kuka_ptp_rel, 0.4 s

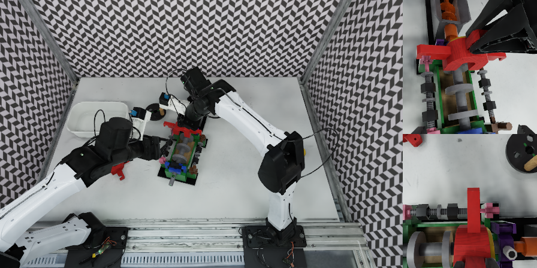R joints 37 111 108 -59 -16 -34, 348 19 196, 17 49 -85, 96 -27 4, 14. L joints -39 60 51 -27 4 -26, 256 88 224, 58 -57 -58, -41 -82 40, 68. Camera -119 -39 880, 52 -1 -85, -1 -100 1

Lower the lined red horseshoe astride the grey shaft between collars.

R: PTP_REL {A1 0.03, A2 -0.64, A3 -2.65, A4 2.00, A5 0.44, A6 -0.38}
R: GRIP(0.0)
L: PTP_REL {A1 0.00, A2 0.00, A3 0.00, A4 -0.05, A5 0.00, A6 0.00}
L: GRIP(68.2)
